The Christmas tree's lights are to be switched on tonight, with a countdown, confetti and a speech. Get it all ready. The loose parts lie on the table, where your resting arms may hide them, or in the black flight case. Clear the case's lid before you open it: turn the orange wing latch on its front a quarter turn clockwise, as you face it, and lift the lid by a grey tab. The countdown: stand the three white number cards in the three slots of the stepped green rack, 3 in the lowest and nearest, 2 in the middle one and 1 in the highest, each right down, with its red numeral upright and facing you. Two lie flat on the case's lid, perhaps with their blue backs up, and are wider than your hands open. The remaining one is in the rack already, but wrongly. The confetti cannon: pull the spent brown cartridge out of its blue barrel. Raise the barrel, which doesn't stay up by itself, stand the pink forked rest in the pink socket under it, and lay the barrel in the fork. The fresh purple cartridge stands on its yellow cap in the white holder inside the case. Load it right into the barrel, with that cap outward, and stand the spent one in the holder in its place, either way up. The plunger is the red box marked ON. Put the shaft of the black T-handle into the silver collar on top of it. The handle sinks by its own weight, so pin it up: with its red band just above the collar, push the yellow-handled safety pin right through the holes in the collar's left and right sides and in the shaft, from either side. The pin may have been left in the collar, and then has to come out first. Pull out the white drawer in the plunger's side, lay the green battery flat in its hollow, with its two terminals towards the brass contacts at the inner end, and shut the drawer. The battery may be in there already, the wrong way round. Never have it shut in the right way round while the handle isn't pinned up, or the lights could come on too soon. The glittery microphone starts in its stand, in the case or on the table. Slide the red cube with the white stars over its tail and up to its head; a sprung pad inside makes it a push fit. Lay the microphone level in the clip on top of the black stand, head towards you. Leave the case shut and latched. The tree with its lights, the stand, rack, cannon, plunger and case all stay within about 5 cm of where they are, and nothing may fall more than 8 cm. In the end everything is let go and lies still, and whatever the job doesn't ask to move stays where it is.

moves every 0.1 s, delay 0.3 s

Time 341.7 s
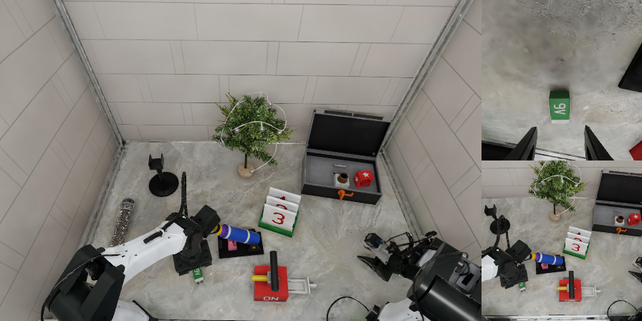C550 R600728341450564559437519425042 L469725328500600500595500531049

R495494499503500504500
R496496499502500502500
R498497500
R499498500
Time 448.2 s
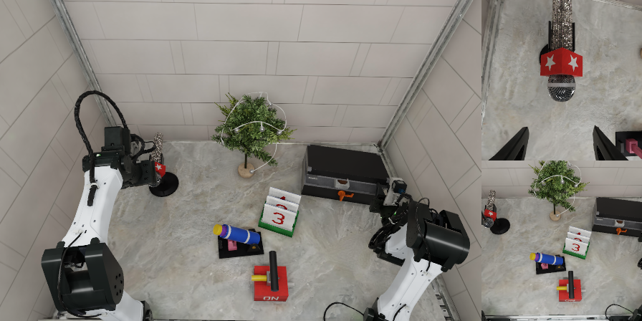C550 R626705391516502599401504516031 L429684383503587550599491510066

R502515496495501502500
R501504497
R501504497
R501504497
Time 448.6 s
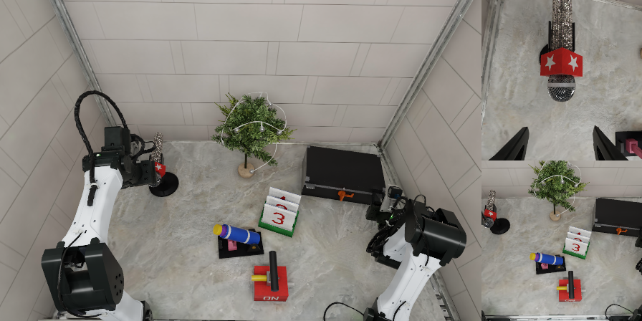C550 R625716390517515598401500517031 L429684383503587550599491510066

R501504498
R499504498
R499504498
R499503498
R500503498
R500502499
hold
R500501500500500500523
R500501500500500500523
R501493503503500499514
R505472511510500495500
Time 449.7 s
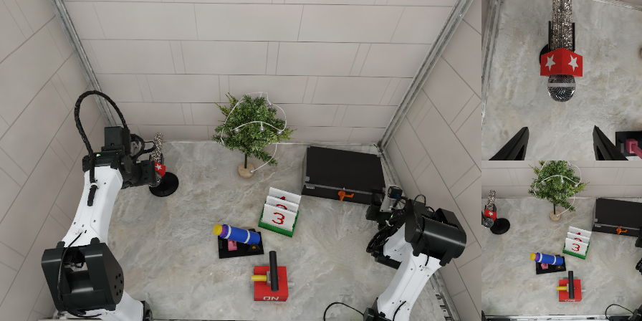C550 R625719388516519597401498517039 L429684383503587550599491510066

R505467512512500495500
R505469511512500495500
R503472508510500496500
R502478505508500496500
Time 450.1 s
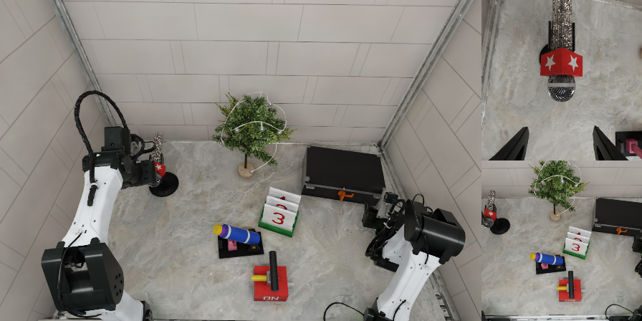C550 R624725387515526595401497517053 L429684383503587550599491510066

R501485503505500498500
R501491502503500498500
R501496501
hold
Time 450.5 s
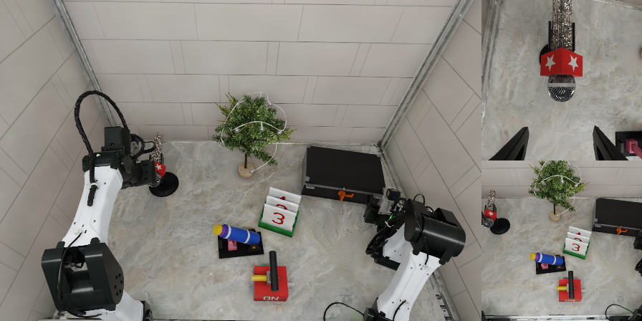C550 R625719389516518597401499517053 L429684383503587550599491510066

hold
hold
R500502499
R500502499
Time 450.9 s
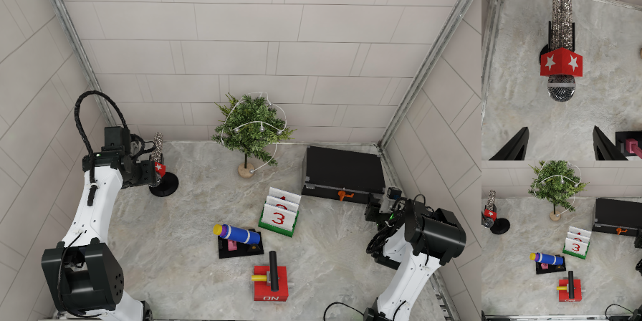C550 R625717389516516597401500516053 L429684383503587550599491510066

R500502499
R500502499
R500503499
R500503499
R500503499
R499499489
R497495478501501500500
R502498463499505500500
R508501456498509500500
R487507472497507502500
R463512490497504505500
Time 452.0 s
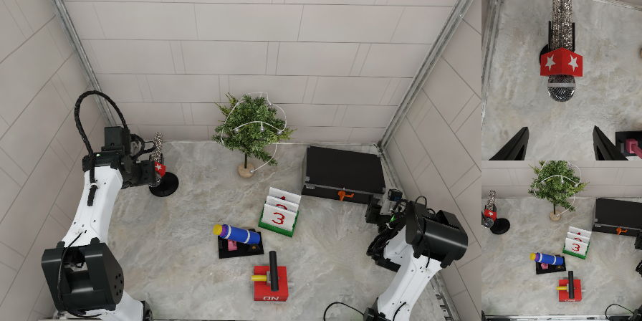C550 R624717384517517597402499518053 L429684383503587550599491510066

R442511505498500505500
R436510509499499505500
R449509506500503504483
R460510504500506503483
